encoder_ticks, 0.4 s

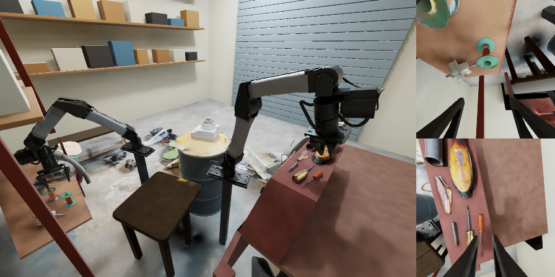R joints -109 100 117 -93 -16 -78, -62 -640 285, 21 -31 -93, -50 -85 17, 25. L joints 142 136 95 -56 -29 75, -368 481 -31, -21 -46 -86, 90 -43 2, 80. Camera -638 -481 592, 79 36 -49, 42 -91 0
810,3181,3380,989,1860,1163,25,3660,3598,3125,1408,1723,2903,80

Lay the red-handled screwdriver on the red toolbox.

done
